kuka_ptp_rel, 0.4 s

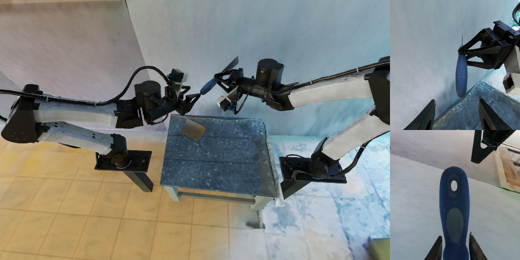R joints 52 86 42 36 -10 -107, 259 -2 631, 46 88 -12, -19 23 95, 31. L joints -68 56 26 19 -23 -4, 188 92 628, 70 -69 -16, -70 -71 -1, 51. Camera -289 24 1077, 57 9 -82, 8 -100 -5

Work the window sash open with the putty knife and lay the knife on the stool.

R: GRIP(0.0)
L: PTP_REL {A1 2.81, A2 11.36, A3 3.94, A4 7.50, A5 3.57, A6 -0.89}
L: GRIP(46.4)
